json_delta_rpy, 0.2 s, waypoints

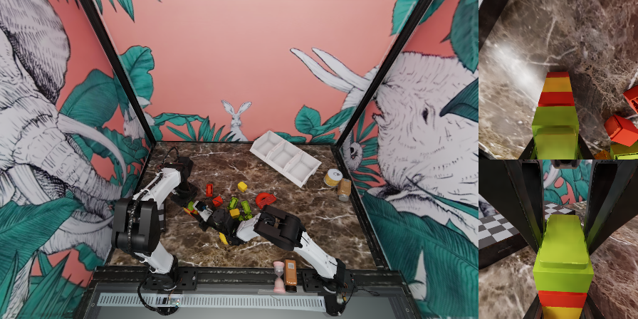R 263 249 51, 49 85 -20, 87 -50 0, 31. L 278 273 97, -2 -1 -100, 84 -54 -1, 31. Camera -113 53 894, 63 0 -77, 1 -100 1

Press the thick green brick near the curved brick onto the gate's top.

{"right": {"rotation": {"roll": 0.0, "pitch": 0.0, "yaw": -0.1}, "grip": 0.00}, "left": {"position": {"x": -0.4, "y": 0.0, "z": -10.4}, "rotation": {"roll": 0.5, "pitch": 2.5, "yaw": 0.0}, "grip": 0.00}}
